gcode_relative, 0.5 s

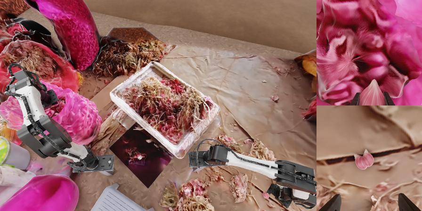R -194 -748 107, -7 -9 -99, -74 -67 11, 70. L 267 502 537, 26 20 -94, 55 -84 -3, 26. Camera -174 -36 1244, 50 -1 -86, -4 -100 -1

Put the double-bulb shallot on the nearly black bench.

T1 G91 G1 X-2.1 Y-3.6 Z-8.3 A0.2 B-0.2 C2.1 S68.2
T2 G91 G1 X-0.3 Y-0.5 Z0.3 A0.1 B0.2 C-0.1 S54.1
